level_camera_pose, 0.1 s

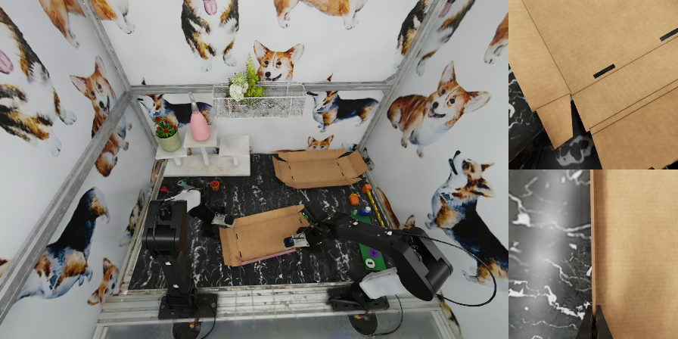R 178 858 310, -43 90 -6, -24 -5 97, 2. L -139 871 401, 51 85 -12, -27 3 -96, 91. Camera 895, 0 76 65, 100 0 0
R544715328457590494476495597002 L465718350551585488473503404091

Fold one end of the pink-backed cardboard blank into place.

R549718324466594491475500597000 L468717346553585494474510404091
